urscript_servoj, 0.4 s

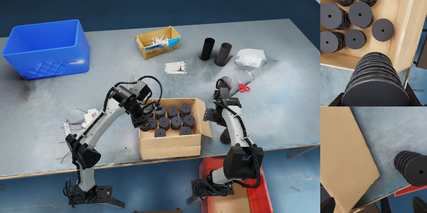R joints -6 86 76 -68 6 17, 297 -358 172, 18 -13 -98, -41 -91 4, 94. L joints -42 114 126 -90 5 36, 292 28 247, 11 -21 -97, -97 -22 -6, 67. Camera -125 -37 996, 55 -3 -84, -6 -100 0
servoj([-0.1003, 1.5037, 1.3208, -1.1935, 0.1055, 0.3042]) # right
rq_move(1) # right
servoj([-0.7317, 1.9857, 2.2009, -1.5633, 0.0923, 0.6208]) # left
rq_move(72) # left

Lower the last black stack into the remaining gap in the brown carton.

servoj([-0.3390, 1.5767, 1.3075, -1.2557, -0.0285, -0.1330]) # right
rq_move(0) # right
servoj([-0.7365, 2.0652, 2.1876, -1.5023, 0.1133, 0.7753]) # left
rq_move(186) # left
